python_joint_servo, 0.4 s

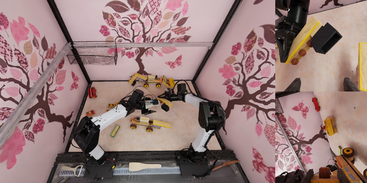R joints 3 108 70 -17 -70 50, 395 -126 161, 14 95 -29, -28 -24 -93, 31. L joints -41 92 68 -12 29 40, 287 -59 209, 21 -82 -53, -95 -5 -30, 59. Camera -123 63 887, 63 -1 -77, -2 -100 0
right.servo_j([0.060, 1.889, 1.214, -0.300, -1.213, 0.867])
right.gripper.move(0.031)
left.servo_j([-0.717, 1.611, 1.190, -0.215, 0.501, 0.697])
left.gripper.move(0.059)

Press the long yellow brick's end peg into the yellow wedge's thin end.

right.servo_j([-0.051, 1.705, 1.032, -0.219, -1.209, 0.492])
right.gripper.move(0.018)
left.servo_j([-0.887, 1.827, 1.589, -0.791, 0.307, 0.697])
left.gripper.move(0.060)
